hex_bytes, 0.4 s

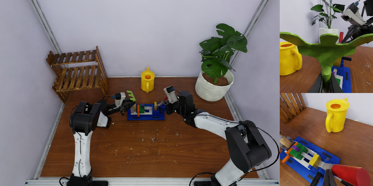R 136 745 529, -48 51 71, 84 6 53, 0. L -48 761 543, 94 -9 32, 33 -1 -95, 13. Camera 882, -1 78 63, 100 1 0

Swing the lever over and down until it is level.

7887FF80D86D82F7EAFFF800800800800800800E2B
